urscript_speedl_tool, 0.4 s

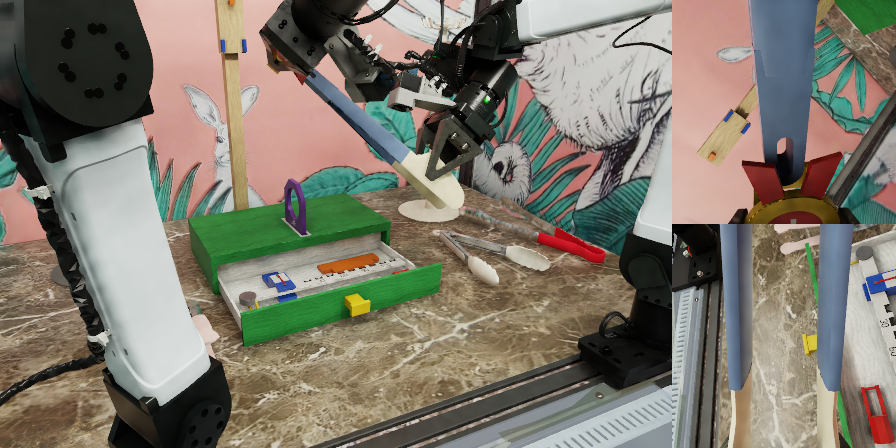R 125 195 655, -59 67 -45, -29 34 89, 39. L -57 33 629, -42 44 79, -52 60 -61, 43. Camera 410, 0 38 92, 100 0 0

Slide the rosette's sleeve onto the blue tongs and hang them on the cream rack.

speedl(in_tool([0.000, 0.000, 0.000, 0.00, 0.00, 0.00]), a=5) # right
rq_move(255) # right
speedl(in_tool([0.067, -0.003, -0.004, 0.01, 0.06, 0.01]), a=5) # left
rq_move(255) # left
